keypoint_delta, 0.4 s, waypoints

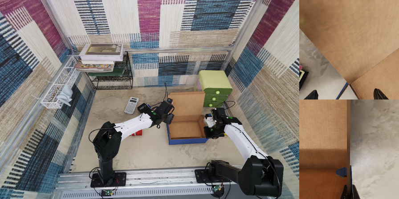R 356 791 334, -2 99 16, 100 1 5, 5. L 93 738 460, 34 75 57, 86 1 -52, 69. Camera 883, -2 78 63, 100 3 0

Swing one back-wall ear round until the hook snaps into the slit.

R500500500505500500495500500 L501532498498501505486499503
